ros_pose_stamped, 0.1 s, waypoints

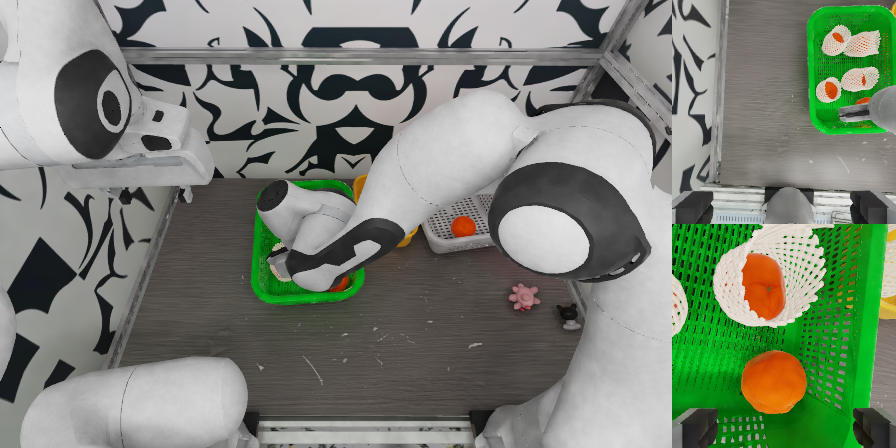R 356 76 119, 7 -34 -94, 21 -92 35, 78. L 278 337 445, 0 0 -100, 4 -100 0, 78. Camera -103 67 858, 62 -1 -79, -1 -100 1
right_pose: {position: {x: 0.3556, y: 0.0762, z: 0.1187}, orientation: {x: 0.978, y: 0.108, z: 0.017, w: 0.175}}
right_gripper: {position: 0.0780}
left_pose: {position: {x: 0.2781, y: 0.3367, z: 0.4446}, orientation: {x: 1.000, y: 0.019, z: 0.000, w: 0.001}}
left_gripper: {position: 0.0779}

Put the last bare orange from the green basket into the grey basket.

right_pose: {position: {x: 0.3596, y: 0.0752, z: 0.1005}, orientation: {x: 0.979, y: 0.106, z: 0.015, w: 0.173}}
left_pose: {position: {x: 0.2781, y: 0.3369, z: 0.4446}, orientation: {x: 1.000, y: 0.019, z: 0.000, w: 0.001}}
left_gripper: {position: 0.0780}
